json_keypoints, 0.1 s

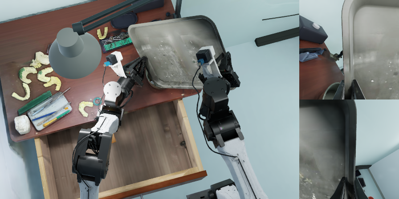R 374 -308 369, 82 -54 -19, -35 -73 59, 15. L 527 -96 137, 67 -75 2, -55 -47 69, 14. Camera 9 19 1354, 29 -8 -95, -27 -96 0
{"right": {"points": [275.6, -242.7, 391.2, 380.0, -295.1, 358.5, 367.9, -320.4, 379.3]}, "left": {"points": [447.0, -6.8, 134.7, 517.4, -104.3, 149.2, 536.4, -88.1, 125.6]}}

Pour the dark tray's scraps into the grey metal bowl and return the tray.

{"right": {"points": [264.0, -256.6, 394.0, 364.1, -305.9, 348.6, 358.7, -322.5, 359.3]}, "left": {"points": [411.0, 9.2, 151.0, 487.2, -83.6, 141.7, 496.6, -72.3, 127.9]}}
